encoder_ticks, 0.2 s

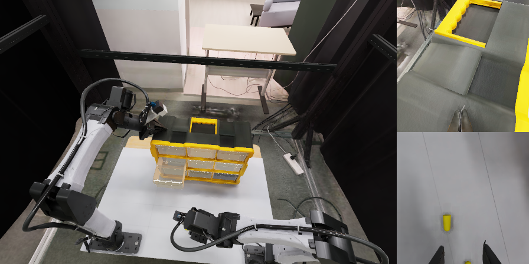R joints 81 80 44 -27 12 0, 80 3 77, 26 43 -86, 96 -23 17, 35. L joints -7 91 101 -65 46 48, 351 148 327, 32 -75 -57, -93 -36 -4, 0. Camera -86 -14 859, 63 4 -77, 9 -100 2
2974,2957,2554,1746,2179,2045,35,1973,3086,3192,1311,2571,2598,0

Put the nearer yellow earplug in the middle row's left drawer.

2959,2951,2539,1752,2099,2057,35,1972,3091,3184,1304,2563,2595,0
